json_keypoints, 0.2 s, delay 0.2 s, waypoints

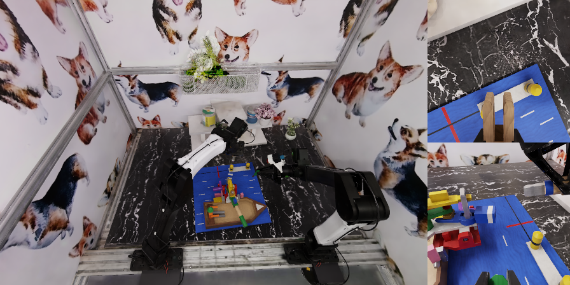R 309 -142 142, 18 96 -24, 98 -18 0, 12. L 415 -38 165, 42 -25 -87, -31 -94 12, 19. Camera -145 74 863, 66 -1 -75, -3 -100 -2
{"right": {"points": [287.5, -256.9, 170.1, 292.7, -139.4, 141.5, 324.5, -145.2, 141.6]}, "left": {"points": [363.9, -7.5, 269.1, 408.7, -56.0, 167.1, 420.9, -19.4, 162.4]}}

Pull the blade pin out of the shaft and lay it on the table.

{"right": {"points": [287.2, -256.8, 170.4, 298.1, -140.3, 142.0, 317.8, -143.8, 142.1]}, "left": {"points": [350.8, -14.5, 236.0, 391.3, -39.8, 125.5, 395.9, -20.3, 124.5]}}
